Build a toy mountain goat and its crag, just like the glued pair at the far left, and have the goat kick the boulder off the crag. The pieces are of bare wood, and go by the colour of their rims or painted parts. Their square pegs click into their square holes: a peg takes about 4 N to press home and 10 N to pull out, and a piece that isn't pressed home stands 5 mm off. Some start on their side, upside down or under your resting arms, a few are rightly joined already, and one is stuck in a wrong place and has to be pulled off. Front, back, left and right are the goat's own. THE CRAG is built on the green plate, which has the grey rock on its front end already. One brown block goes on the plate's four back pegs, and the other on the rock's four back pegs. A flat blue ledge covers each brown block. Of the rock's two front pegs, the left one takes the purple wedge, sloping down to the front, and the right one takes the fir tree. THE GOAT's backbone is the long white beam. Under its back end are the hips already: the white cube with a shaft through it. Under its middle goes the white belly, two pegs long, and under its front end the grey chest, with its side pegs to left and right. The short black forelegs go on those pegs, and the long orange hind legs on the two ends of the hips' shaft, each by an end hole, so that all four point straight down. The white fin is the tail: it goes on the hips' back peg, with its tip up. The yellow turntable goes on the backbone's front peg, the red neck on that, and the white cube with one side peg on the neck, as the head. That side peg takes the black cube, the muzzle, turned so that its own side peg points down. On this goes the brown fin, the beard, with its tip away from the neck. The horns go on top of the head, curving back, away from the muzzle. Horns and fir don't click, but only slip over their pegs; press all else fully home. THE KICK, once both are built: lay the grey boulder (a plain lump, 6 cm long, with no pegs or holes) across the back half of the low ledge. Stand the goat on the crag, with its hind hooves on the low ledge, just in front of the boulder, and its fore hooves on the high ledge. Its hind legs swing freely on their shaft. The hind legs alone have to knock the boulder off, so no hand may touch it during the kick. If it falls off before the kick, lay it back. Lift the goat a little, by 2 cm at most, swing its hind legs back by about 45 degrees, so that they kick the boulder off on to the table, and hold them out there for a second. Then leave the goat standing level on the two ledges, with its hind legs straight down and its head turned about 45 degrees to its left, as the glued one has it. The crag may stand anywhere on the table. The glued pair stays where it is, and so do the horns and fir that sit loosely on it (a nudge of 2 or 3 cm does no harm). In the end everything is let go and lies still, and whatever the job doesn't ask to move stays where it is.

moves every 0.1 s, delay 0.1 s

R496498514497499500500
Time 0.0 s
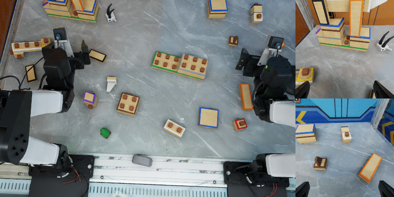C572 R594676353522536591598494479096 L434677360486535593599510512095

R491497528494497501500
R487493542492496501500
R485493546491496502500
R485498539489496501500
R485503535487496502500
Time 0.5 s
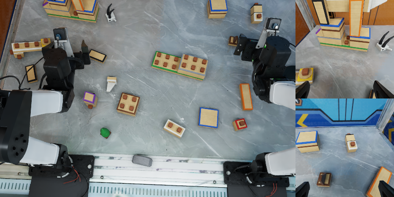C572 R591672368519541589598493482096 L434677360486535593599510512095

R484504535485496502500
R484503535485496502500
R481501535484496502489
R480502532483496503489
R480503530482496503494
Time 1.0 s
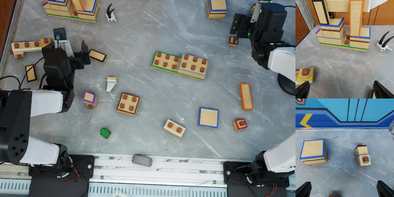C572 R586668385514553584599493488085 L434677360486535593599510512095

R478509528480495503500
R476515527477495503500
R478519519478496502500
R476527513477495502500
R478531506476496502500
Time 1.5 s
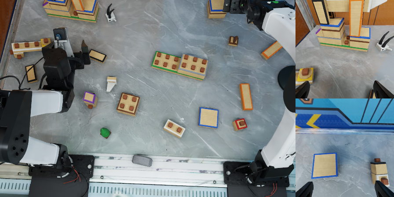C572 R578668400508568573600494495085 L434677360486535593599510512095

R481528505479497503500
R482528500480497503500
R484525495481498502500
R485522495483498502500
R488519493486498502500
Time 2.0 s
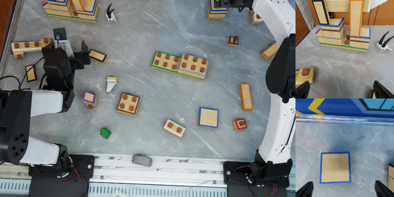C572 R571675405503581559600496500085 L434677360486535593599510512095

R491519492488499501500
R494518493491499501500
R495516497493500501500
R495516498494500501500
R494514500495500501500
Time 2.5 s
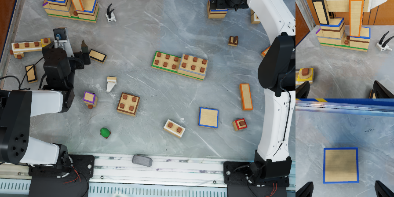C572 R570679404502586551600497502085 L434677360486535593599510512095

R494512500496499501500
R495509499497499501500
R496507499497500501500
R496505499
R496505500
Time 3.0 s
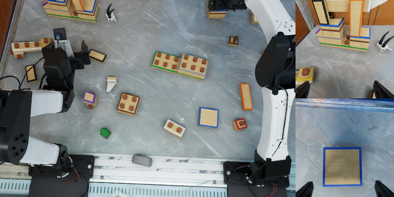C572 R569681404501587549600497502085 L434677360486535593599510512095

R496506499
R497506499
R498505499
R499503499
hold
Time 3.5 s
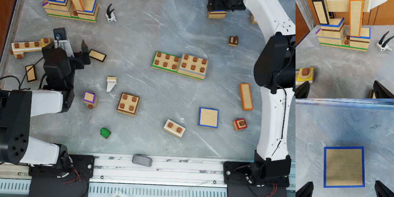C572 R568683404501588548600498502085 L434677360486535593599510512095

hold
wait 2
R501507506
R502513510501500501500
R503516510
R503518509
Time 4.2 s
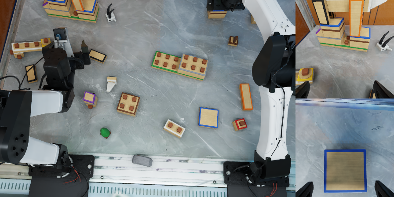C572 R568685405500588547600499502085 L434677360486535593599510512095

R501513510
R501508511
R502504510
R502504509
R502505509
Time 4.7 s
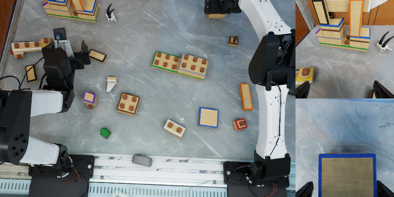C572 R567690407500589546600499503085 L434677360486535593599510512095

R502506509
R503508509
R503505508
R503502506
R503499505
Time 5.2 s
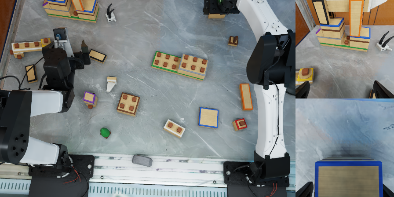C572 R567693408500589546600499503085 L434677360486535593599510512095

R503499505
R503499505
R503498505
R503499504
R503500503
R503500502
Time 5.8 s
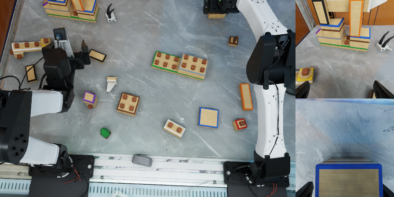C572 R567692409499588548600499503085 L434677360486535593599510512095

R503501501
R503501500
R502501500
hold
hold
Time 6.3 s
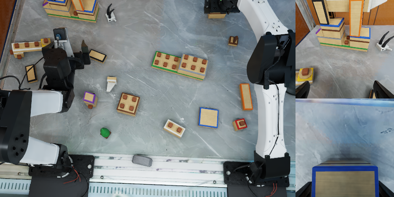C572 R568692410500588548600499503085 L434677360486535593599510512095

hold
R500500499499501500460
R500500499499501500460
R500501498499501500460
R500501497499500500460
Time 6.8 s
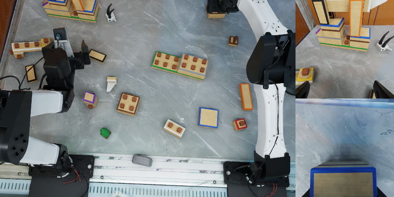C572 R568692410500587549600499503065 L434677360486535593599510512095

R500501497499500500460
R500501497499500500460
R500501497
R500501498
R500501498
R500501498
R500501498
R500501498
R500501498
R500501498
R500501498
R500501498
R500501498
R500501498
R500501498
R500492499
R500482500
R491472496
R481464497502502500490
